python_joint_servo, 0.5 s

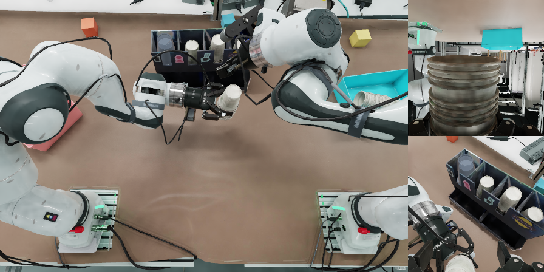R joints 22 -5 30 -119 -5 146 14, 415 -7 401, 38 36 -85, 67 -74 -1, 87. L joints -16 25 -22 -126 -112 110 -25, 361 -38 236, -15 -99 -1, 99 -15 0, 74. Camera -34 79 1033, 32 -2 -95, 0 -100 2
right.servo_j([0.381, -0.091, 0.521, -2.073, -0.096, 2.554, 0.247])
right.gripper.move(0.087)
left.servo_j([-0.284, 0.439, -0.381, -2.207, -1.953, 1.924, -0.428])
left.gripper.move(0.074)

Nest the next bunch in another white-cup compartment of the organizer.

right.servo_j([0.377, -0.170, 0.574, -2.339, -0.141, 2.745, 0.360])
right.gripper.move(0.088)
left.gripper.move(0.034)
